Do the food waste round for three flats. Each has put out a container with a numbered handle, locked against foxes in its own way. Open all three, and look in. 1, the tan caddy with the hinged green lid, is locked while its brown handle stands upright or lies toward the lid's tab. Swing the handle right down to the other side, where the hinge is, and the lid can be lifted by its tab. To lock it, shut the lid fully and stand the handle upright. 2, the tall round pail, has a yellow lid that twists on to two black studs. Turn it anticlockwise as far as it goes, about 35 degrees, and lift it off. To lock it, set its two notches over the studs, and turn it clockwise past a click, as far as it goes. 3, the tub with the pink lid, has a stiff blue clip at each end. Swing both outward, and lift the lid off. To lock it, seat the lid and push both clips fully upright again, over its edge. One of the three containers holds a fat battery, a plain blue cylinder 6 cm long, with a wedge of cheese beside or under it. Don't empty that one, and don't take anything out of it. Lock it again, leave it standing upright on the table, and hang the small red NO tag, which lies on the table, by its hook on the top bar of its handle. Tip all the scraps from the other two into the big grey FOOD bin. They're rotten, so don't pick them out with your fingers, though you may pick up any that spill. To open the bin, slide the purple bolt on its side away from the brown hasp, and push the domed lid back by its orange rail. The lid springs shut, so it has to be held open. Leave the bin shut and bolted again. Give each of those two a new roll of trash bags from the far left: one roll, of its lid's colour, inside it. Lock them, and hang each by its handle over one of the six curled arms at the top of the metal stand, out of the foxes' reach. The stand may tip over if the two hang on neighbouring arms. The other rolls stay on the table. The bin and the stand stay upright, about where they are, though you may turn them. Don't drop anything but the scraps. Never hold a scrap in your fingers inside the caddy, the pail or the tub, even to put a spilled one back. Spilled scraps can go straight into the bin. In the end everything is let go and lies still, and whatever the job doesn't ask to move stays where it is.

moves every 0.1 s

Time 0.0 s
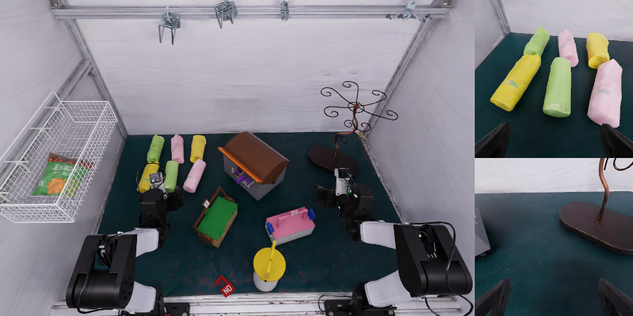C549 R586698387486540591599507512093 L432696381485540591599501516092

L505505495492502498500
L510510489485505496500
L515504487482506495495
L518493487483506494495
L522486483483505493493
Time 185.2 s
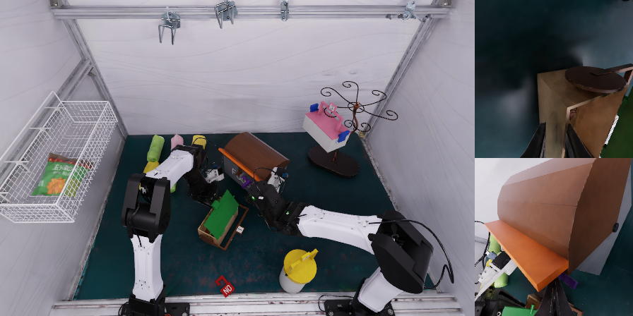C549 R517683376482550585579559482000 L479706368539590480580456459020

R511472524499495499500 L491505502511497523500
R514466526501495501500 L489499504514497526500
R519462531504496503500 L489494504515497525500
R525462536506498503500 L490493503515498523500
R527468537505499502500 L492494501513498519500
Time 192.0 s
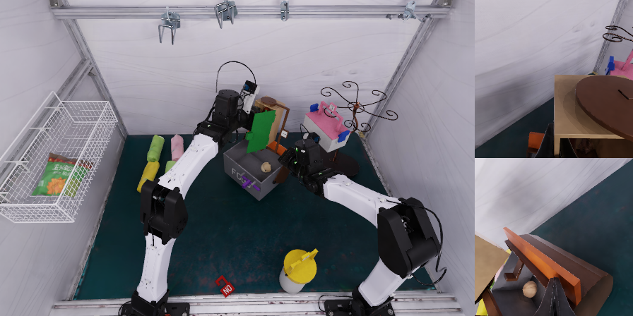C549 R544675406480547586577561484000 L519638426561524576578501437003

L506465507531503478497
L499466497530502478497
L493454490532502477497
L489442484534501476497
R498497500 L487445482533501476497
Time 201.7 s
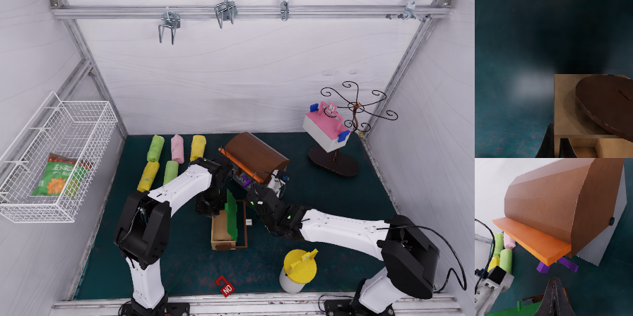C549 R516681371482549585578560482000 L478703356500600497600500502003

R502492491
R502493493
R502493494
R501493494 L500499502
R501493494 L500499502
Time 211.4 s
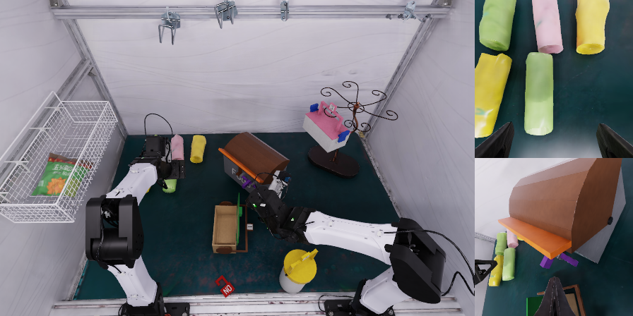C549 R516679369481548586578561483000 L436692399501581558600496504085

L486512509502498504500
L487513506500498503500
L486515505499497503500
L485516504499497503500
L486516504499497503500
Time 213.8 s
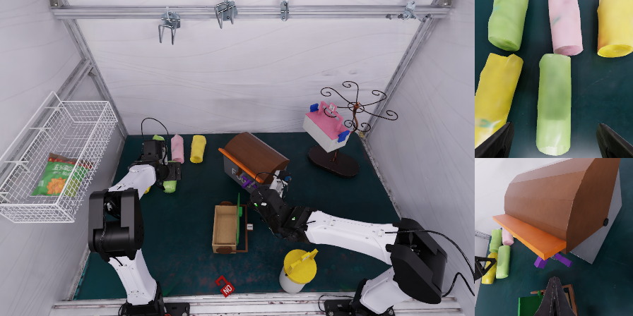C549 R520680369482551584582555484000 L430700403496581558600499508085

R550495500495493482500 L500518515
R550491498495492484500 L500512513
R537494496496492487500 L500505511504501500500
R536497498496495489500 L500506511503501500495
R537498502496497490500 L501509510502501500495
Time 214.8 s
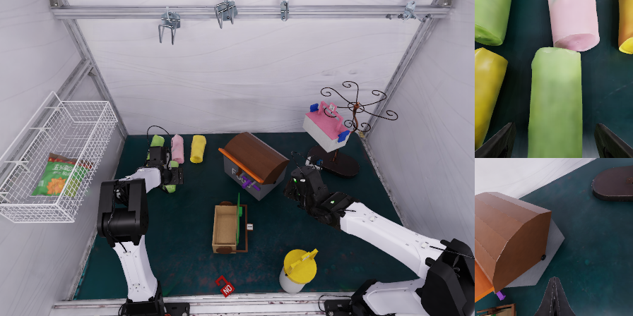C549 R549676375494560580592535481000 L430713407496582557600500507081

R510483507503502502500 L501503506
R501485502502499502500 L501494507
R500485501502499502500 L501491508503500500500
R499486501502499502500 L501491508503500500460
R499487500502499502500 L501492507503500500460
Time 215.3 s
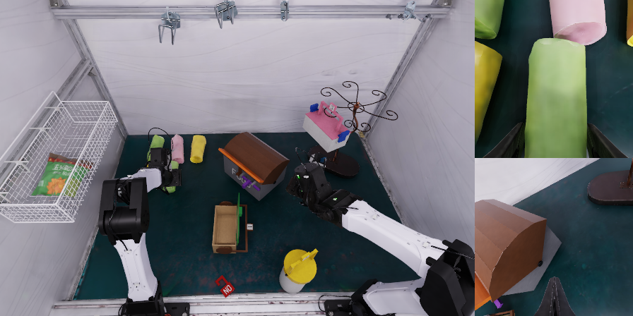C549 R551675377496559581591536479000 L430715407496583555600500507054

R499488500 L501492507503500500464
R500491499 L501492507503500500481
R500495499 L501493506503500500483
L501494505502500500483
L500496503502500500483
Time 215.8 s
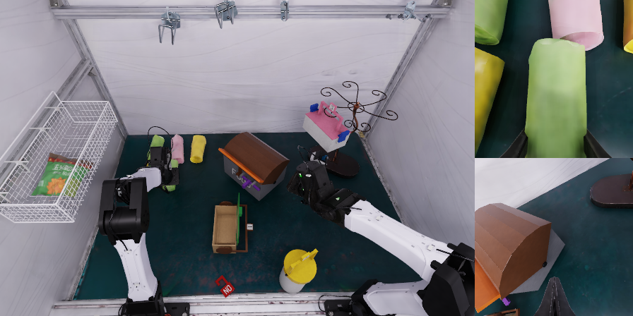C549 R551672376494558582590538480000 L430714408496583556600500507044

L500485497498500500490
L501474490495500499490
L503463489496500499490
L504456488497499499490
L515459481498499497490
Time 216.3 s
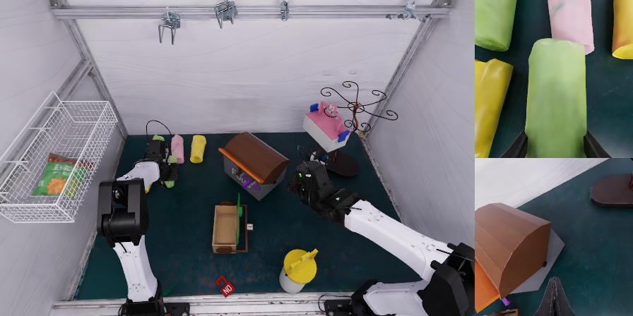C549 R551672376494558581590538480000 L430708408496584554600500507044

L526464475499498496490
L530474472498499496490
L534481466497499496490
L531487462495499496490
L529489458494498496490
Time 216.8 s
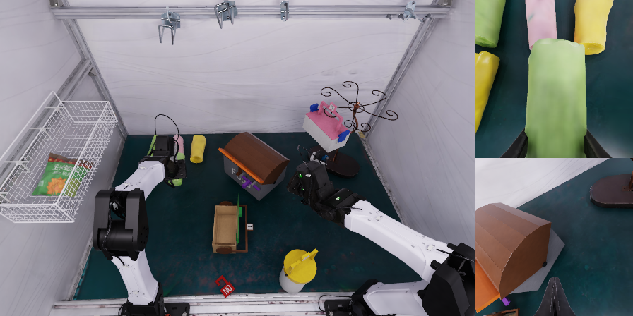C549 R551672376494558581590538480000 L442696401500584555600496507044

L530487458495498496490
L530486457495498496490
L528487458495498496490
L527489457495498496490
L526491456495497496490
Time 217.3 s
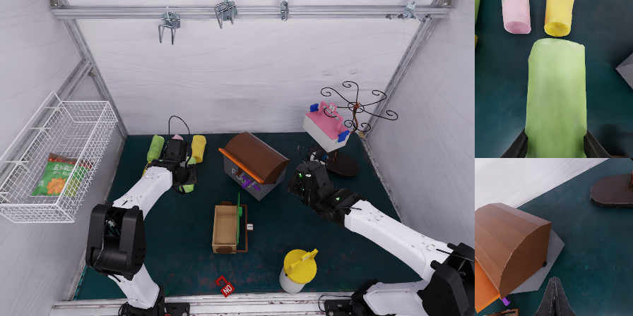C549 R551672376494558581590538480000 L455690389505584553599491506043

L524493456495497497490
L524494455496497497490
L524494455496497496490
L522496456496496496490
L522496457496496495490
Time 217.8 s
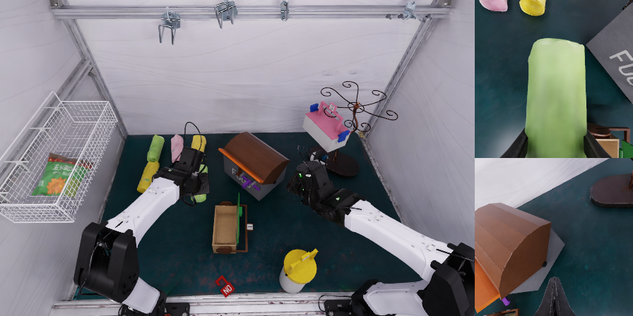C549 R551672376494558581590538480000 L466686377509585552599485506043

L522498457496496495490
L521500458496497495490
L521503457496498495490
L520505457496498495490
L519507457496499495490
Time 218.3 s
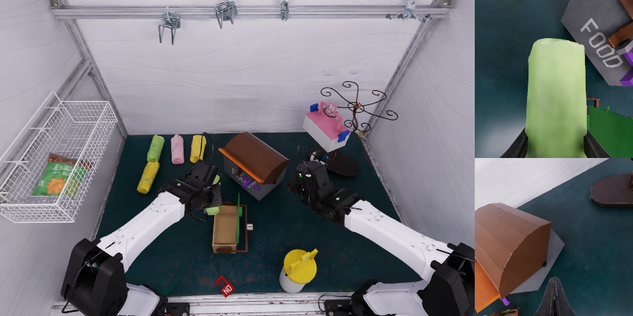C549 R551672376494558581590538480000 L480684363518584551597477504043

L516509460495499496490
L511510465496500497490
L507510470496500498490
L504510474497500499490
L503508479
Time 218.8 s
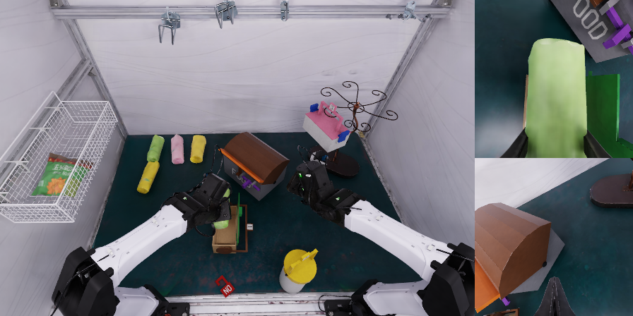C549 R551672376494558581590538480000 L487686352524585547596472502043

L500508481498500500490
L498507484498501500490
L497507486
L498507486499502501490
L499507485499503501490
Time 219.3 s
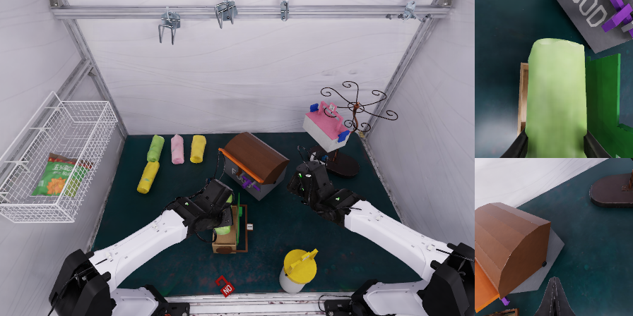C549 R551672376494558581590538480000 L489687348525585546596472501043

L499507486499503501490
L497505489
L497504491
L496504492
L496504493
L496504493
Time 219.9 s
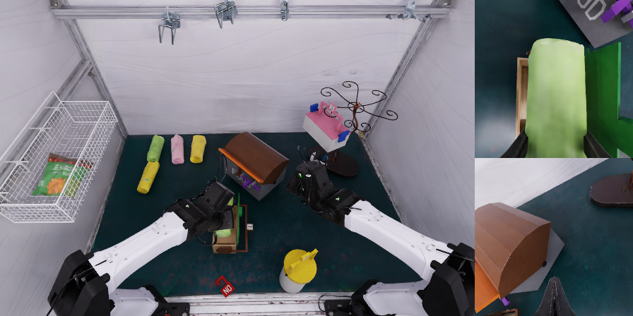C549 R551672376494558581590538480000 L489688347526585545596472499043

L496504493
L496503494
L498502496
L498501498
L499501498
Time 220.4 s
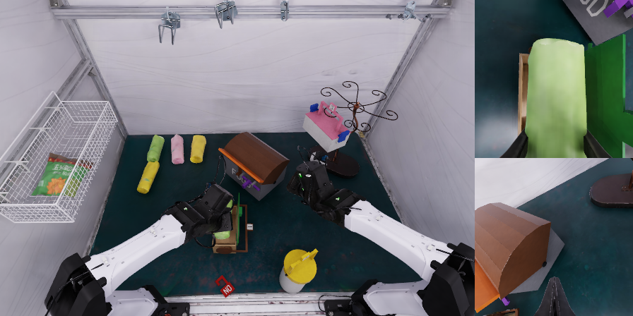C549 R551672376494558581590538480000 L489689346526585545596472499043

L499501499
L499501499
L499501499
L499501499
L499501499
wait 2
L502507499498500500490
L505513499497501499490
L504519502498500499490
L505522506500500499490
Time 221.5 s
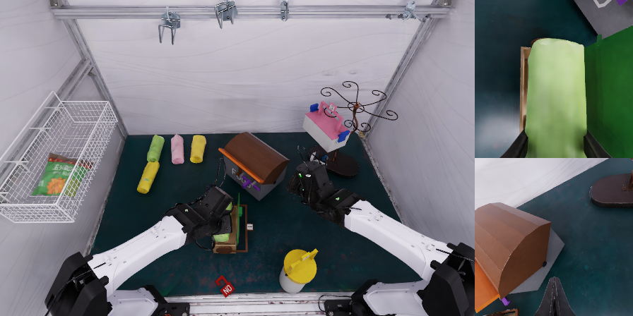C549 R551672376494558581590538480000 L488691344525587543596473499043

L502522509502499503490
L500519512504498507490
L500514515507497510490
L501512516509497513490
L504511515510497508490
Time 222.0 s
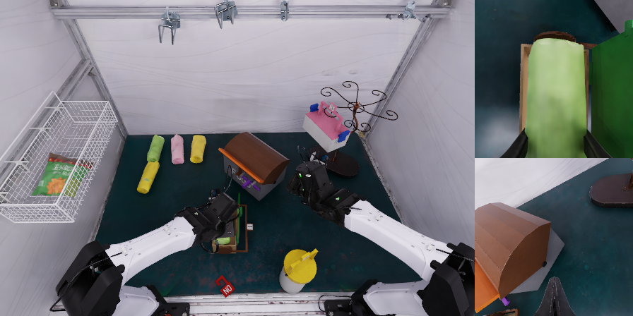C549 R551672376494558581590538480000 L488700346516588546599483498043

L506511514510497503490
L505511512510497499490
L505513511509497498490
L502516506506498500490
L500518502504499502490
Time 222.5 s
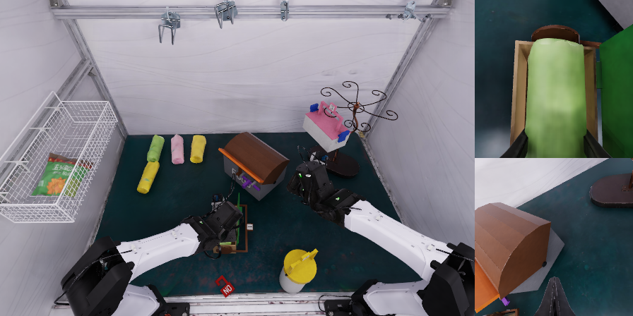C549 R551672376494558581590538480000 L489705346515584552599484498043

L499513502503499502490
L498509502502498502490
L496507503501498503490
L496507503500498503490
L496507503500498503514
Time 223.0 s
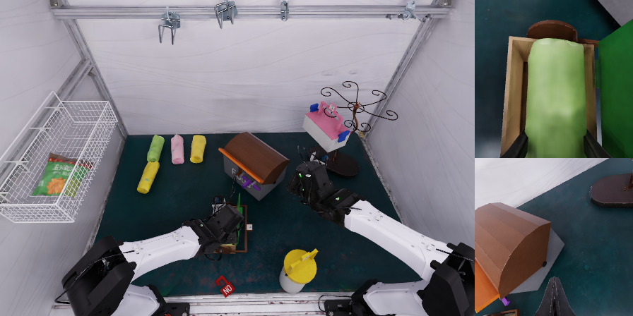C549 R551672376494558581590538480000 L490706346516583554599483497043

L496507503500498503513
L496506502500498503511
L496510498497500503506
L496511496496501503505
L496511496496501503505
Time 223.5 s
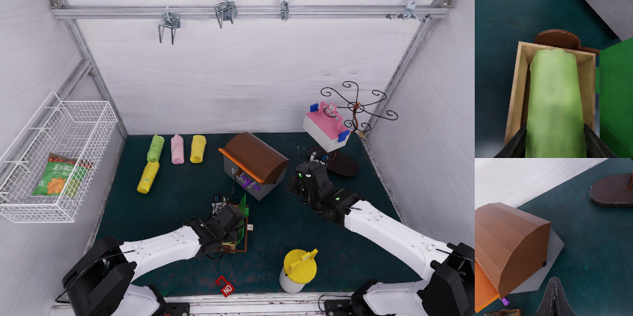C549 R551672376494558581590538480000 L490705348515581557598483499050

L496511495496501503505
R488505492496495500500 L496511496496501503505
R476510485491490501500 L496511495496501503505
R473512483489489501500 L496511495496501503505
R465510478487486502500 L494504492495501505505
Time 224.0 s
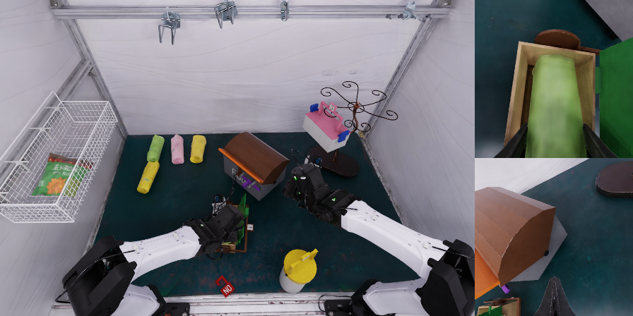C549 R546676373490563577592535483000 L490705348515581557598483499050

R461505477487485503500 L491498488493501506505
R463501478488486504500 L489494486493501506505
R463502476487485504500 L493488488495501502500
R462504474486485503500 L498482490497501497500
R461504473486485503500 L503478492498501494500
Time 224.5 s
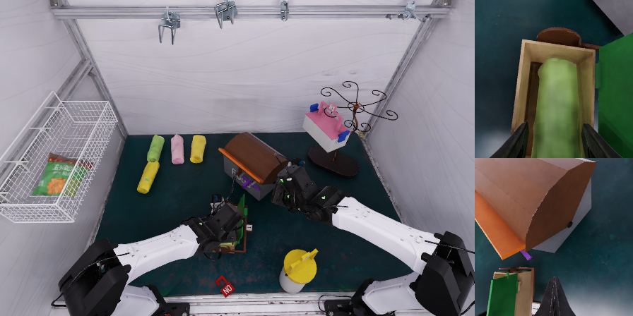C549 R532679366476573565593536494000 L488703346513583554599485499055

R459503471486484503500 L507476491498501489500
R460502471486484502500 L510475489498502483500
R466500474487487502500 L510477490498502482500
R465500475488487502500 L507479488498502482500
R466501474488488502500 L504483489498501483500
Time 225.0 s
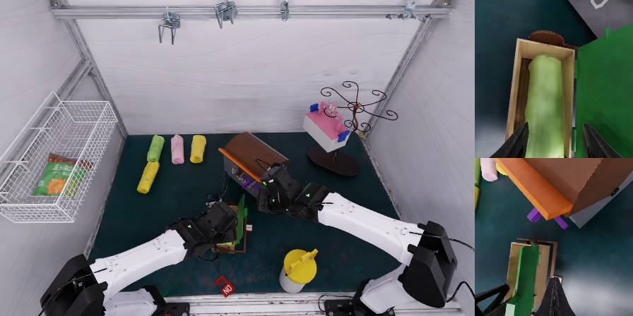C549 R518680358466580549593537505000 L490696342526581553595470499055

R468498479490489502500 L500485489499502486500
R472495485493491502500 L499484491500503489500
R483494491496495502500 L486484499502505497500
R491494493497497501500 L473485505503505504500
R495495494497498501500 L473489505503506506500
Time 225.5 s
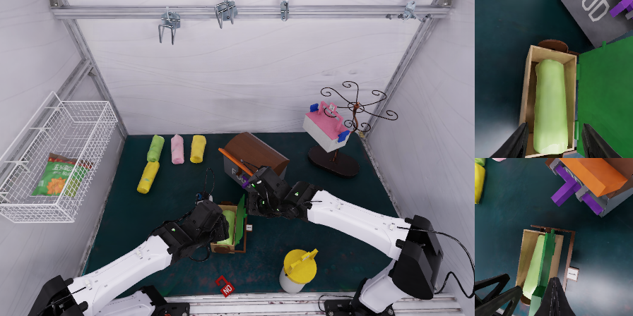C549 R511681354462582543592538510000 L485692342531578555593464499055

R496495495498498501500 L471487505503507507500
R496495495498498501500 L471484506504507507500
R496495495498498501500 L472482506504506506500
R496496496498498501500 L473477507505506506500
R498497497 L473473509506506505500
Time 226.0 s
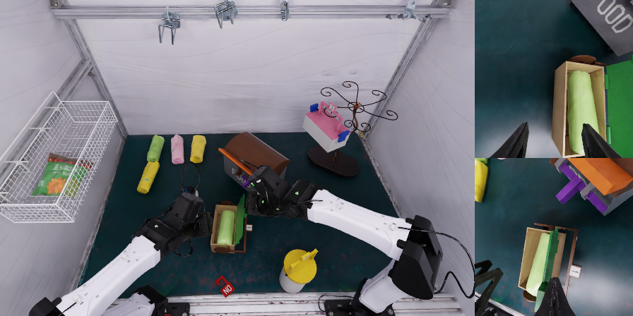C549 R510680353461582541592539510000 L470689346522579557597475498055

L475473510507506504500
L478474508507505503500
L484477506506505503500
L487477506506505502500
L490478506505504501500
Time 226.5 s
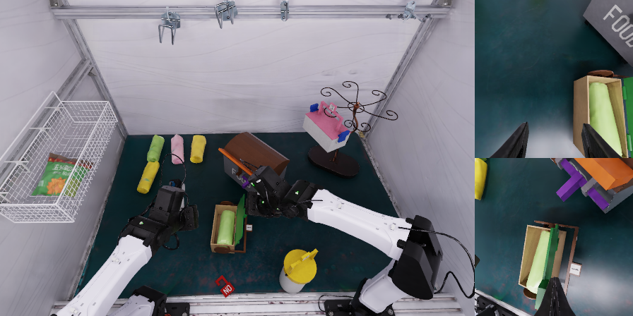C549 R510680353460583540592539510000 L460685349516578561598482498055

L495480504505504499500
L498481503505503498500
L498482503505502498500
L497481504505501497500
L496480505505500497500
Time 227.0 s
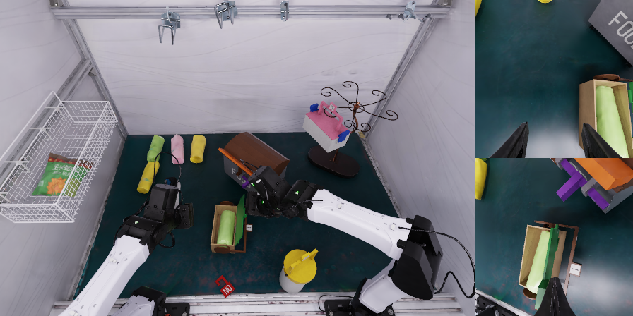C549 R510680353460583540592539510000 L456683351514577562599483499055

L496479505505500497500
L497479505505500497500
L500481503505501497500
L502483502504502497500
L504484502504502497500
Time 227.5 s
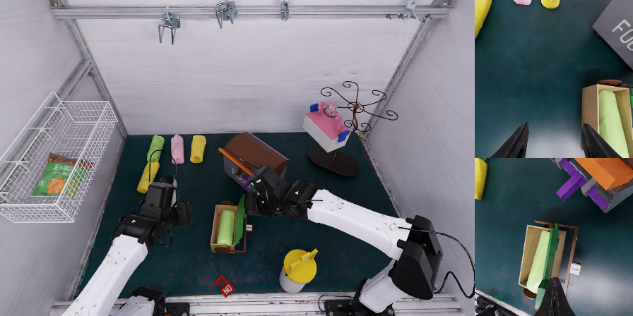C549 R510680353460583540592539510000 L454682352512576563599483501055

L504484502504502497500
L504484502504502497500
L504484502504502497500
L503486501504502498500
L502492500503502499500
L501497500
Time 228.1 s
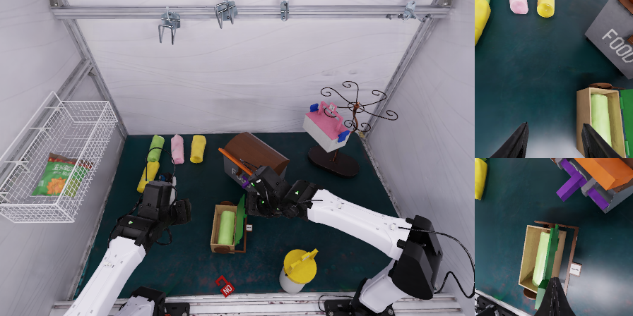C549 R510680353460583540592539510000 L455678352515573566598481499055

hold
hold
hold
R504503501501500501500
R508506501502500502500
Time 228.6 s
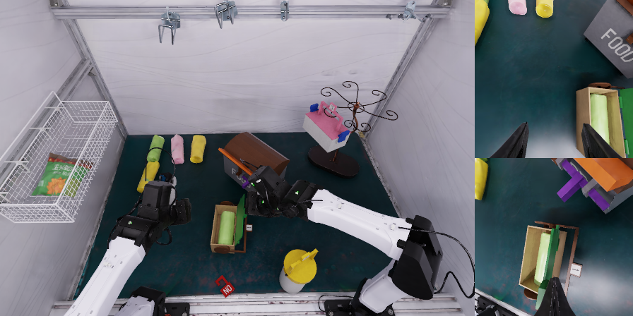C549 R509680353460582540591539510000 L455678352515573566598481498055

R504511504
R499514505
R494512508
R493517509
R495524507499499499500
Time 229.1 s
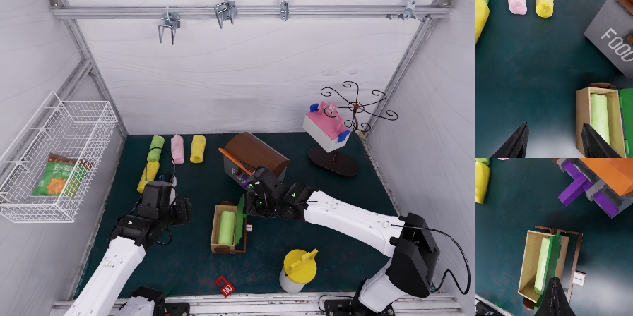C549 R508683355458581542591541511000 L455678352515573566598481498055

R497526505498500497500
R489516502498500497500
R481506500498501497500
R472498502499501499500
R466494502501501501500
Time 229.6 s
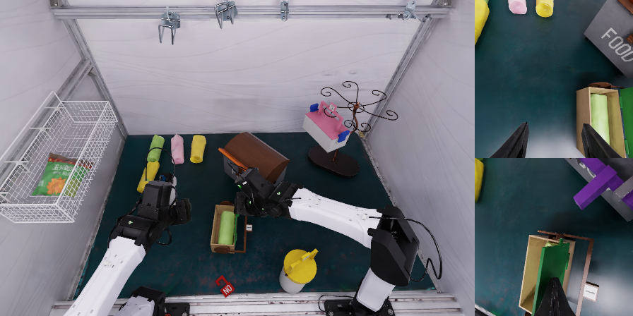C549 R500687358460582541591540510000 L455678352515574566598481498055

R468501501
R471509501
R472515501499501500500
R473519502500500500500
R476522502
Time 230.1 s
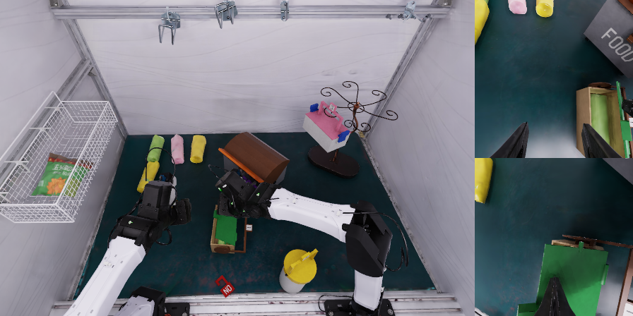C549 R488691358459582541591540510000 L455678352515574566598481498055

R477524503501500502500
R482524502
R486524502
R494524500500500499500
R502528497499500496500
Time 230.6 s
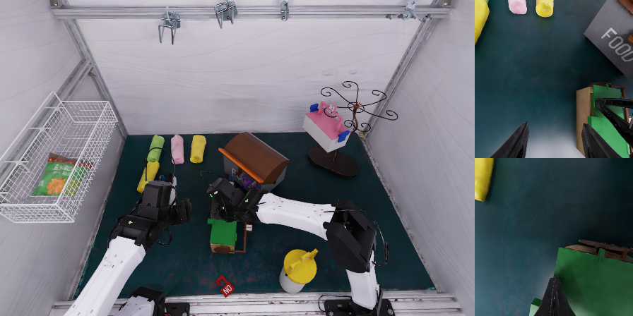C549 R481698359457580541590543511000 L455678352515574566598481498055

R506525495498500495500
R507520495498500496500
R506515496499500497500
R506513496499500497500
R512505493498500495500
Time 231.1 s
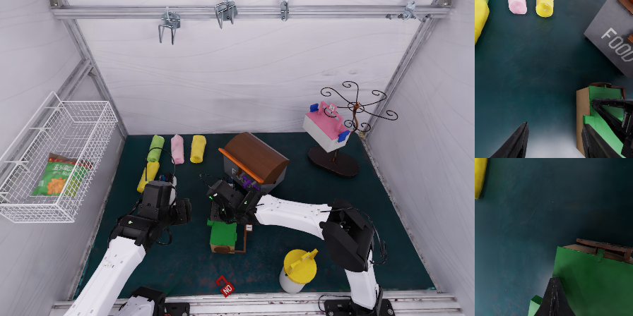C549 R481701359458581541590542511000 L455678352515574566598481498055

R517497491497500493500
R522484486497501493500
R525471482497501494500
R524457480499498497500
R518444482502495502500
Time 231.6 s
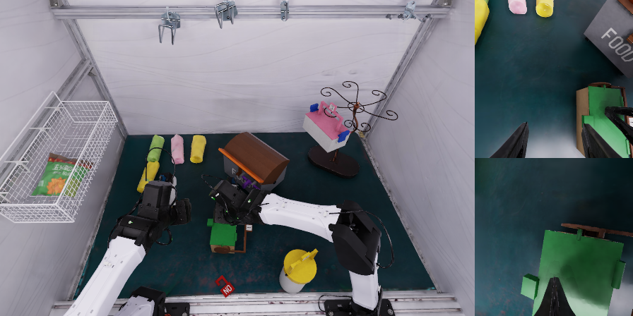C549 R486698355463585538593536509000 L455678352515574566598481498055

R522447484504488503500
R529456483504480502500
R539471482503474501500
R547484482502471499500
R535492486501477499500
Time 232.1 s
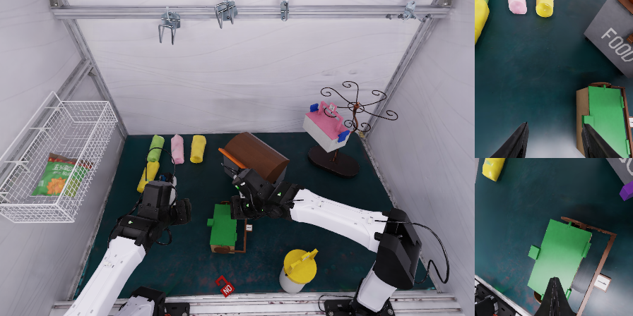C549 R498682351452581533587539530000 L455678352515574566598481498055

R531495484501474501500
R533498482502472502500
R527500482501476502500
R529498487504476506500
R528498487506473509500
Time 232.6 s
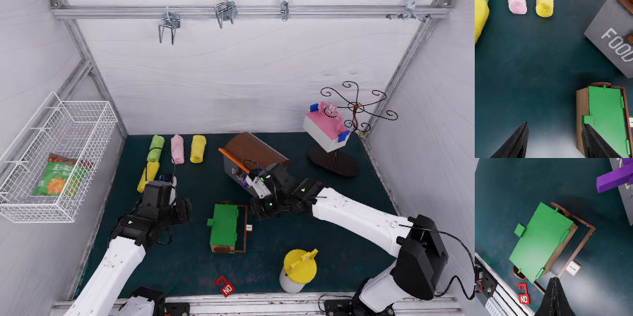C549 R509683350446581524579539547000 L455678352515574566598481498055

R531505488508470511500
R529504494511470514500
R519503497515471517500
R513504498518472518500
R508504502521474518500
